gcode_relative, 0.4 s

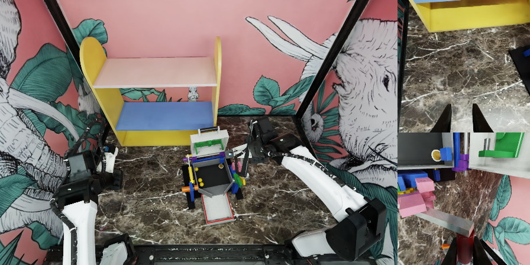R 342 -163 221, 55 11 -83, 81 16 56, 16. L 237 336 223, 64 -6 -77, -10 -99 0, 24. Camera -112 36 878, 64 0 -77, -1 -100 0

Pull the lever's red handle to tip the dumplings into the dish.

T1 G91 G1 X-25.0 Y-5.9 Z8.0 A-0.6 B0.5 C-0.3 S0.0
